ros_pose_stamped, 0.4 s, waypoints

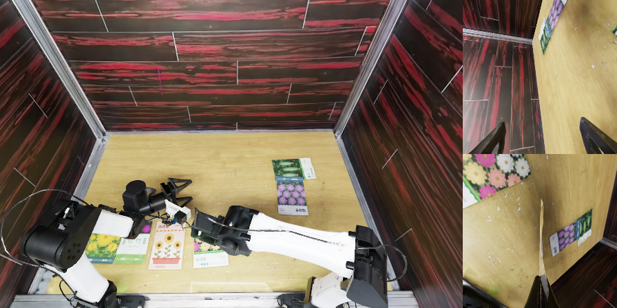R 176 -104 188, 51 -20 -83, 80 -24 55, 3. L 343 90 123, 51 -83 -21, -27 7 -96, 78. Camera -115 -64 883, 63 0 -77, -1 -100 -1
right_pose: {position: {x: 0.1764, y: -0.1035, z: 0.1875}, orientation: {x: 0.773, y: 0.565, z: 0.155, w: 0.242}}
right_gripper: {position: 0.0034}
left_pose: {position: {x: 0.3428, y: 0.0898, z: 0.1229}, orientation: {x: -0.283, y: 0.724, z: -0.619, w: 0.113}}
left_gripper: {position: 0.0783}

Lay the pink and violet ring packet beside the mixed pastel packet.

right_pose: {position: {x: 0.1610, y: -0.1086, z: 0.1129}, orientation: {x: 0.675, y: 0.525, z: 0.300, w: 0.423}}
right_gripper: {position: 0.0000}
left_pose: {position: {x: 0.3429, y: 0.0898, z: 0.1233}, orientation: {x: -0.282, y: 0.724, z: -0.619, w: 0.113}}
left_gripper: {position: 0.0791}
